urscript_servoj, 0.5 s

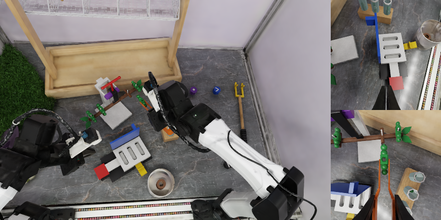R joints 38 86 73 -41 -1 3, 314 -64 187, 46 36 -81, 56 -83 -5, 29. L joints -21 55 47 -49 30 38, 189 137 173, 24 -63 -74, -93 -38 2, 0. Camera 5 -6 865, 42 -13 -90, -6 -99 11
servoj([0.6637, 1.5089, 1.2779, -0.7202, -0.0159, 0.0522]) # right
rq_move(174) # right
servoj([-0.3716, 0.9546, 0.8168, -0.8632, 0.5257, 0.6550]) # left
rq_move(255) # left

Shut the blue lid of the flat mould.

servoj([0.6424, 1.6155, 1.3360, -0.6375, -0.0707, 0.0223]) # right
rq_move(182) # right
servoj([-0.4654, 1.0235, 0.7983, -0.5777, 0.4308, 0.4304]) # left
